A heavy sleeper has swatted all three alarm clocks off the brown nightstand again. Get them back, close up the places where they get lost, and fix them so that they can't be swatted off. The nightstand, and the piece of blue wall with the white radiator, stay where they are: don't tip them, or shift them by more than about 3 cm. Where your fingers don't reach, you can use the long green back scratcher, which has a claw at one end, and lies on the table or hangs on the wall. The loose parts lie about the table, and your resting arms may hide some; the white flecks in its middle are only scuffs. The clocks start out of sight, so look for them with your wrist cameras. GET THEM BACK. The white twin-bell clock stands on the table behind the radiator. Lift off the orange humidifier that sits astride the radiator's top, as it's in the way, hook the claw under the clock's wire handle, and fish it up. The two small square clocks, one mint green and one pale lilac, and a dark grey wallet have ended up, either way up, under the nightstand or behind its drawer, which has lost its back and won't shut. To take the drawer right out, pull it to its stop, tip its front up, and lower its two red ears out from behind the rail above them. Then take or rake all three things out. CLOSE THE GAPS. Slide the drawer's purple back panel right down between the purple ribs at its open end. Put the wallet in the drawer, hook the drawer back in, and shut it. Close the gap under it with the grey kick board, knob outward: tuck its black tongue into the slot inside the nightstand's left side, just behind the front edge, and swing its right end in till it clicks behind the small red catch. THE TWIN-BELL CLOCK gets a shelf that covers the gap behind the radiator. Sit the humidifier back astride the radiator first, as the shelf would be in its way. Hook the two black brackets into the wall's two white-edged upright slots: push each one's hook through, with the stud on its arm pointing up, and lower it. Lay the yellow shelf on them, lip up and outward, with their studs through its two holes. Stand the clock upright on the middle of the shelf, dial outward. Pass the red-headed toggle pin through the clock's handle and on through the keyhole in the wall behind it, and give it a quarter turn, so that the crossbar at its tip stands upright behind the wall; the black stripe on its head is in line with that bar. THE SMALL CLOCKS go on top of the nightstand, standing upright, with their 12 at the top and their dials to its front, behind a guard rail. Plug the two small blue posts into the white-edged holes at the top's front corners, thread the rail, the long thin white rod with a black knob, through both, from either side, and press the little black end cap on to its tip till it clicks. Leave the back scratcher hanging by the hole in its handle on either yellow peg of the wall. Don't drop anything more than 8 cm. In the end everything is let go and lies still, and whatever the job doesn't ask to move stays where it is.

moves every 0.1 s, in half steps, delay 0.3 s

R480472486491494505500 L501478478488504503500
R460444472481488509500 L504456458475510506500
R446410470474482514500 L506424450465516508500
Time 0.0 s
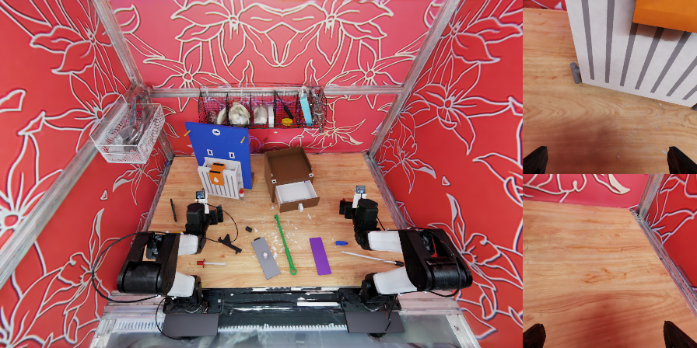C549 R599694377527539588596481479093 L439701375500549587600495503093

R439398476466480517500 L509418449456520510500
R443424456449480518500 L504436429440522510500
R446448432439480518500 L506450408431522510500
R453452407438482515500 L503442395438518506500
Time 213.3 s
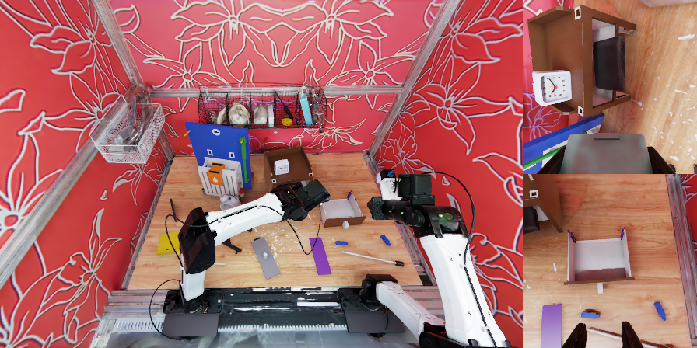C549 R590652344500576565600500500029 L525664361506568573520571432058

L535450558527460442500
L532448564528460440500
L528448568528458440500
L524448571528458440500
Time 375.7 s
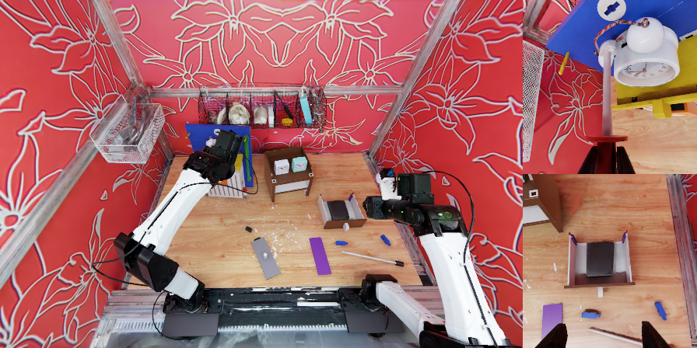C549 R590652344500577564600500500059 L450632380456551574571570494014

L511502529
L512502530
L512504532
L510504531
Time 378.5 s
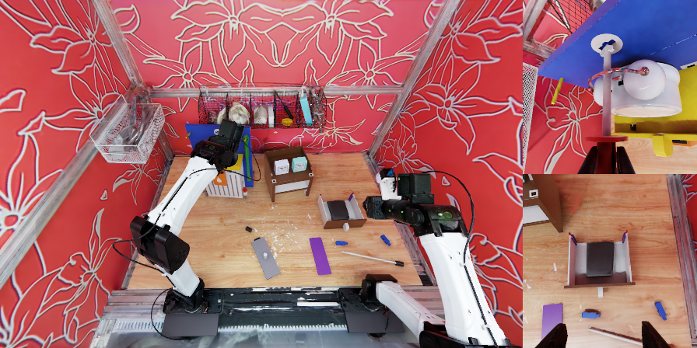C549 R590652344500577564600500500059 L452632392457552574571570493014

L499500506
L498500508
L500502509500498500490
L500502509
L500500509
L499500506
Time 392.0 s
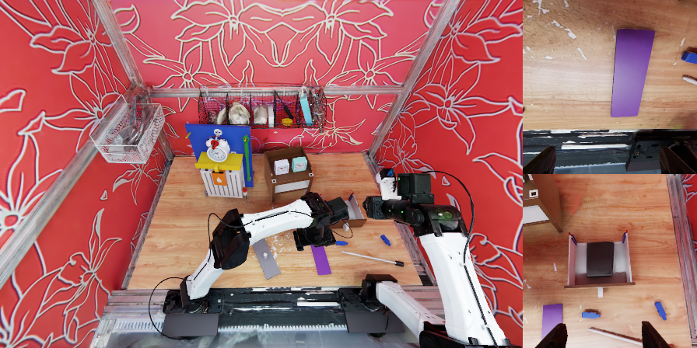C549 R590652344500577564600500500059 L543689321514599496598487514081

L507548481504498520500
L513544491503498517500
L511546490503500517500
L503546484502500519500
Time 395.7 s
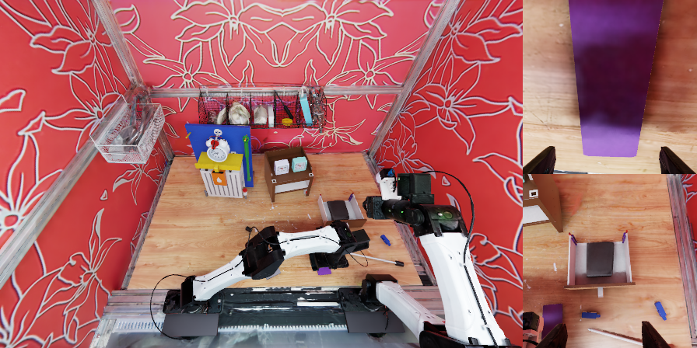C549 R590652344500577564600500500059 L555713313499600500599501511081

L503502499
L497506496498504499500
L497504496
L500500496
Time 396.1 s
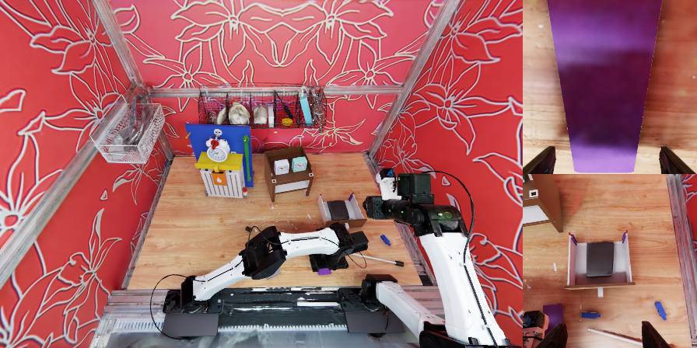C549 R590652344500577564600500500059 L556716313501600500599499510081

L500500496
hold
hold
hold
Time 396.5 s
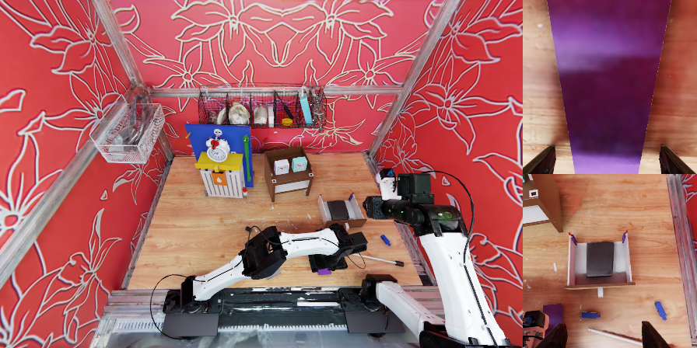C549 R590652344500577564600500500059 L556717313501600500599499510081

hold
hold
hold
hold
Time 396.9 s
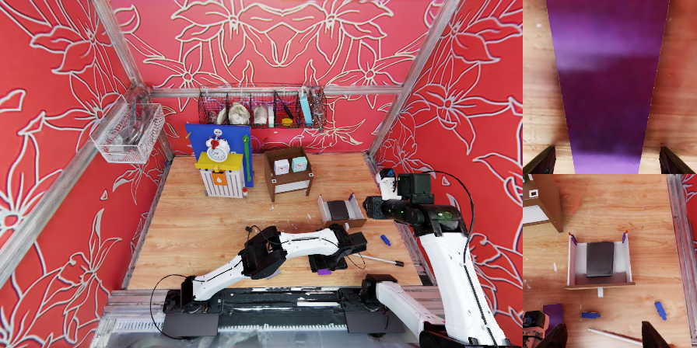C549 R590652344500577564600500500059 L556717313501600500600499510081

L501500498500500500460
L501500498500500500460
L503500499500498500460
L504500502501498498460
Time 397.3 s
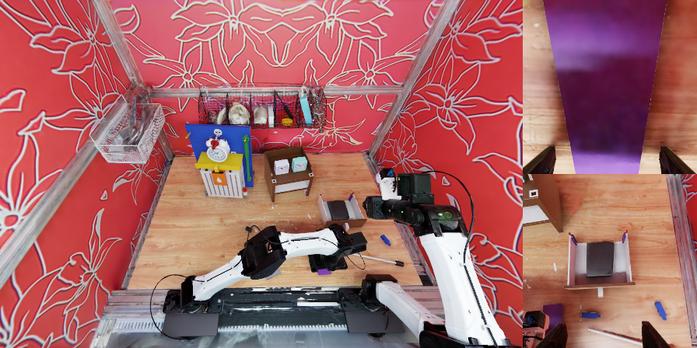C549 R590652344500577564600500500059 L555717313501600500600499509072

L504500502501498498460
L504500502500498500460
hold
hold
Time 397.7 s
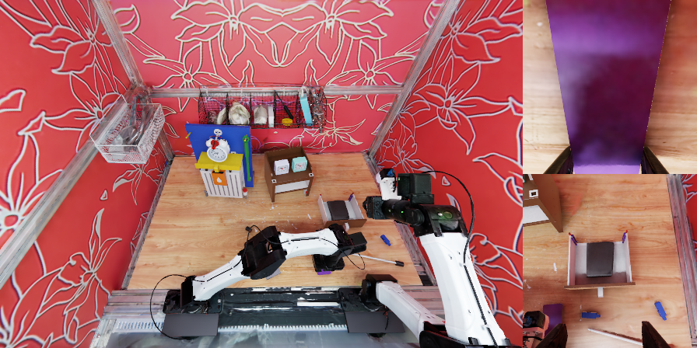C549 R590652344500577564600500500059 L555717313501600500600499509051

hold
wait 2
L496506500
L494508499
L494508499
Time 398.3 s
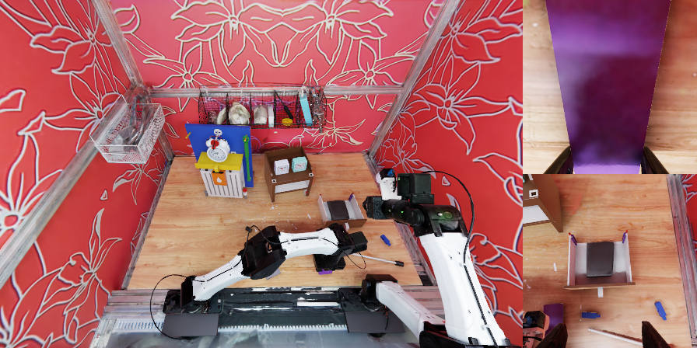C549 R590652344500577564600500500059 L556716313502600500600498509051

L494508499
L494504499
hold
hold
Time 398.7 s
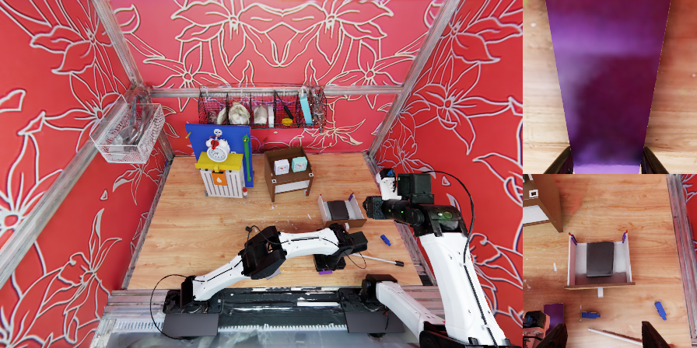C549 R590652344500577564600500500059 L556717313502600500600498509051

hold
L499470497499502497490
L504440497
L506440496
R481498509497494507495 L501428516499500488490
R461496517493488514495 L481434531496498485490
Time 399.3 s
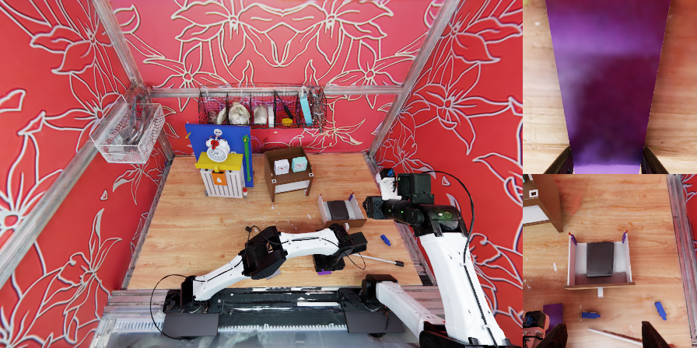C549 R590652344500577564600500500059 L555717313500600499600500509051

R445492523491484520500 L471420544496496480490
R449492520492484521500 L483410550498498475490
R447494515489486524495 L495398553500498467490
R443492513488484525495 L491404547501500465490
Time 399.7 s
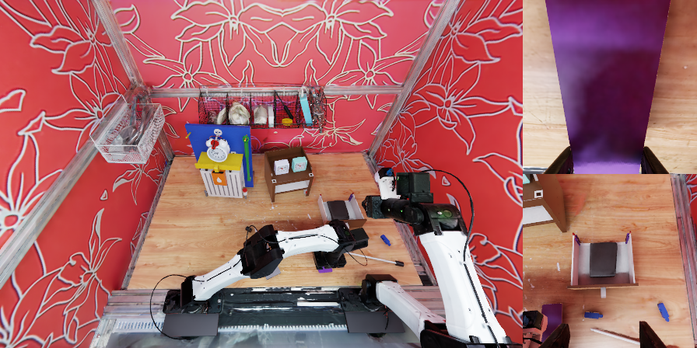C549 R588652345497577564600502502055 L554711314501600498599499510051

R433484515489482528500 L481410544500500467490
R444486511491486524500 L488422539503502470490
R441492508488486525495 L488418539505502467490
R438490506485484526495 L482418538507502466490
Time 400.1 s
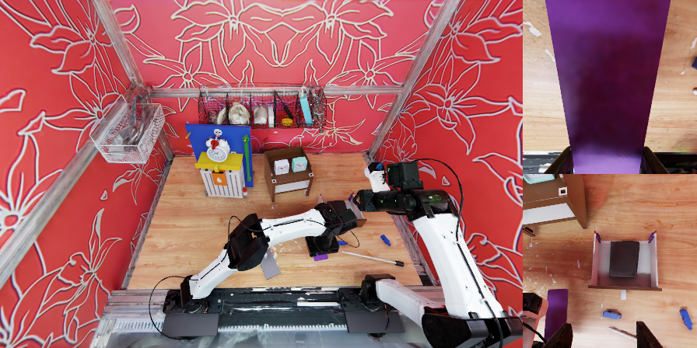C549 R581653349487581558599510508051 L550701321510599496599491514051

R430488509483482527500 L470412541505502465490
R443490504486486525500 L482418538506502468490
R442492501484486524494 L480416537510502465490
R439490498484486525494 L472422531512502466490
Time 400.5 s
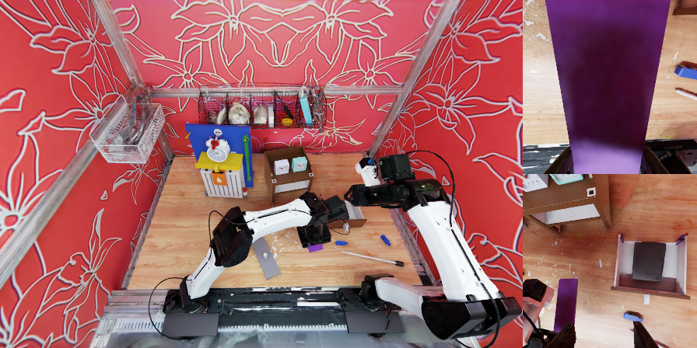C549 R573652352474581552597521515047 L545693326519598496597482517051

R429488504480484528500 L459420531512502466490
R442490501482486525500 L469424532511502468490
R443492500482486525495 L471418533515502463490
R439490498480486524495 L468424527518504462490
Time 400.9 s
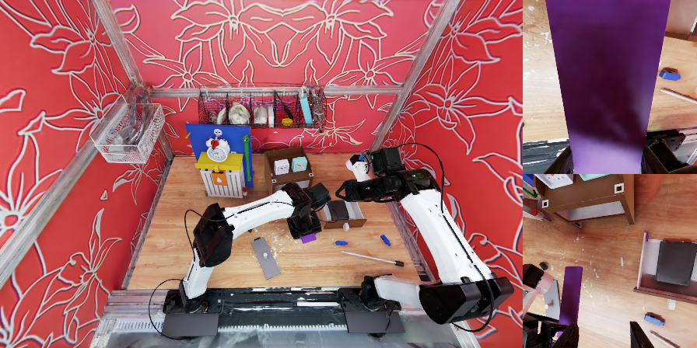C549 R565651354463581544593532519041 L538684331529596498594472519051

R430488498479484526500 L455420525519504460490
R444490498482488520500 L471426524519504465490
R445492494481488522494 L469426523521504464490
R443490493479488521494 L461436517522504466490
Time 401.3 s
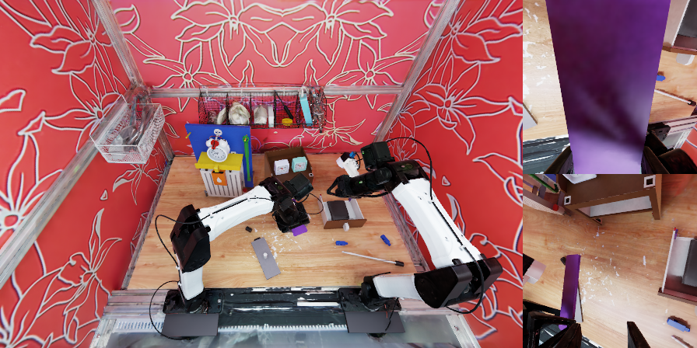C549 R556651356451580534587544522037 L528675335540592502589460521051

R435490496477486525500 L441440517522502466490
R445492494479486521500 L455438516522502468490
R435492494474484523500 L482444514519504474490
R421488494469482528500 L508460511516506479490
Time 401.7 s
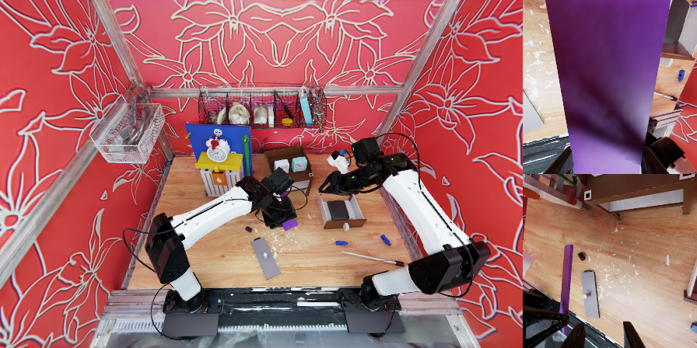C549 R549651358442578525582553523032 L519669337550586507584450521051

R431488492476484524500 L515476509513508486490
R435494487471486524500 L514480509512506488490
R441492485472488522500 L514478509512506488490
R437488488472486522500 L512478508510506487490
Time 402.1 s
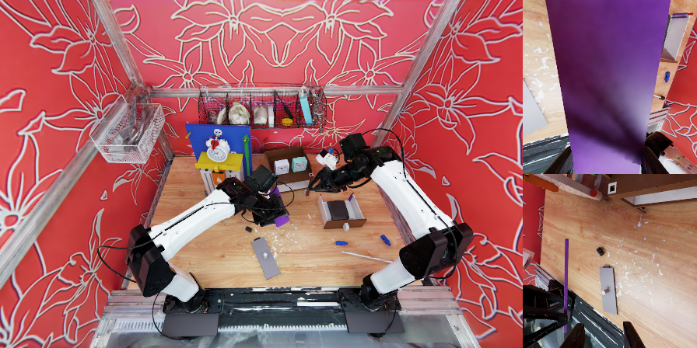C549 R539651359434574513575563522032 L514664338556582511580443520051

R450492488476488518500 L510478507510504489490
R459494488480490515500 L506482505509502491490
R466496488483492512500 L504484506505500494490
R466496488484492510500 L501492503
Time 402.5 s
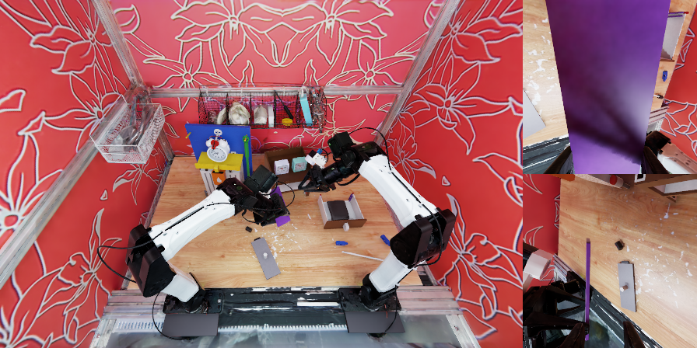C549 R531651360428569501568571520032 L515664338558581512579441517051

R468498492484492510500
R472498494485494508500
R474498494487494509500
R473498492488494507500
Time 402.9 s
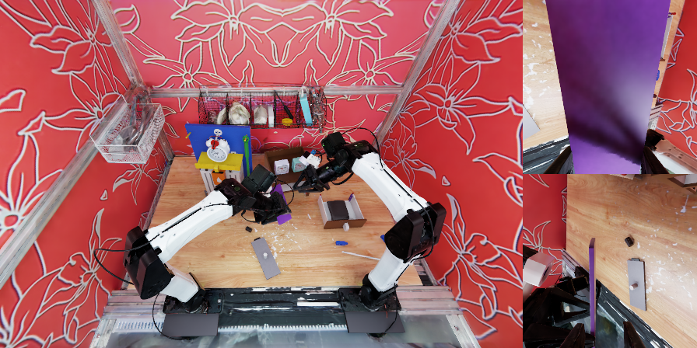C549 R526652359425566495565574518032 L515661339561578514577438515051

R476498491488492507500
R479496492490494507500
R486494491490496507500
R490494489491496505500
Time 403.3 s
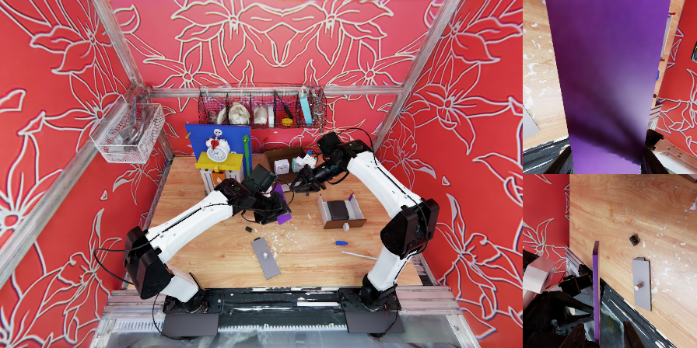C549 R524652360424565492563576516032 L516661339561578514577438515051

R490494489493496506500
R490494489493496506500
R493496492494496504500
R494498493495498502500
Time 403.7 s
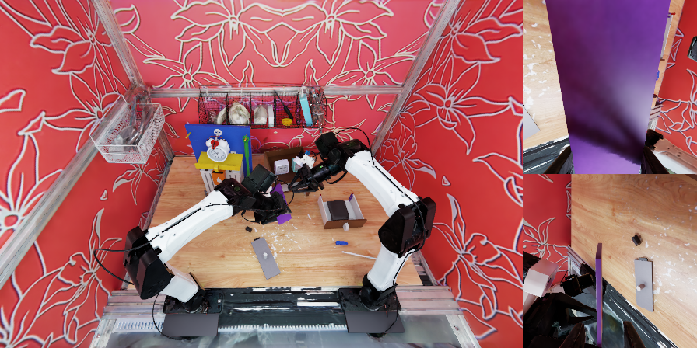C549 R523652360424564491562577516032 L516661339561578514577438515051

hold
hold
hold
hold
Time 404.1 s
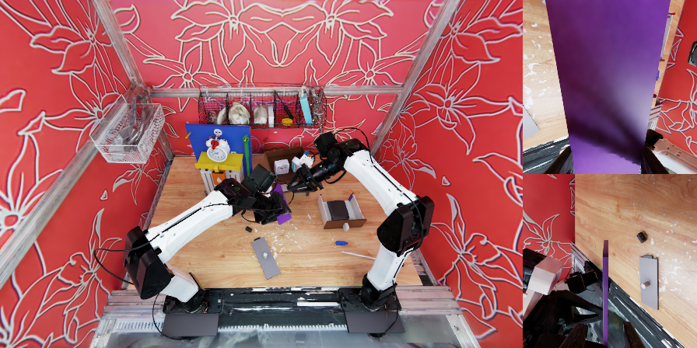C549 R522652359423562488561578515031 L516661339561578514577438515051

hold
R488512503
R476522504
R468528507500502500500
R471532511
R475528515501506498500
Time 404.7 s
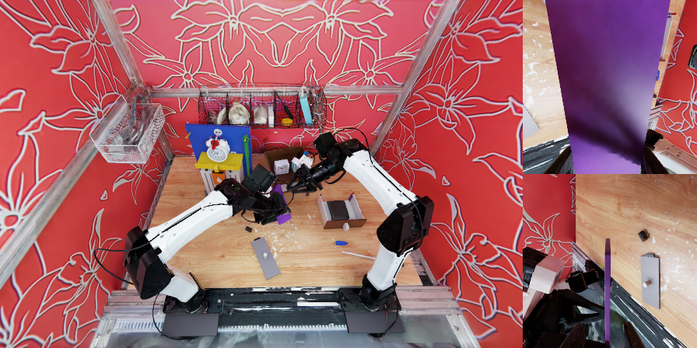C549 R521652359423562487560578514031 L515662339561578514577438515051

R485522517504506497500
R490522513502504496500
R492526507
R492528503
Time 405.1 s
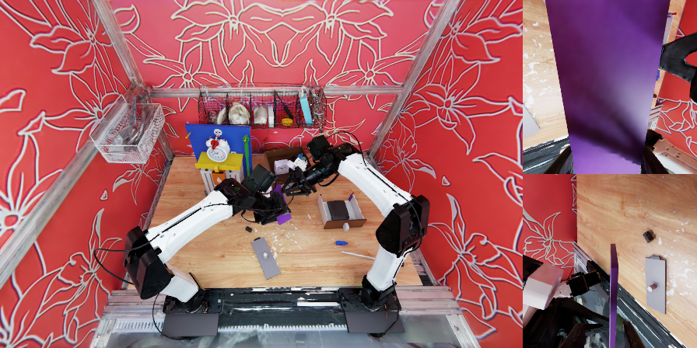C549 R516654358422561486559579514031 L515662339561578514577438515051

R491530500500502496500
R492524503503500495500
R497518505
R500516509504502495500
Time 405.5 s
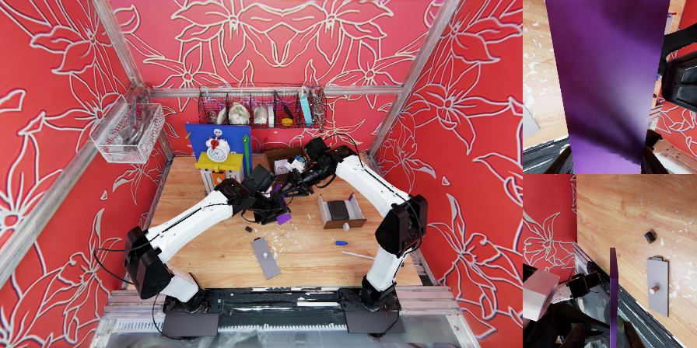C549 R514656357422561485560579513031 L515662339561578514577438515051

R502516510504502495500
R502516510504502495500
R503516508503502495500
R503516508503502495500
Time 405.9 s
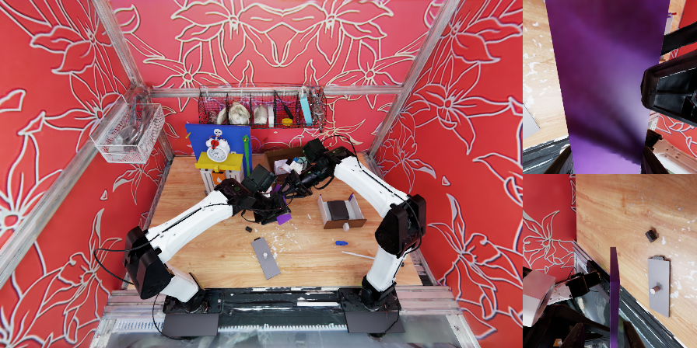C549 R513657357422561485559579513031 L515662339561578514577438515051

R503514508
R502512505
R501508503
hold
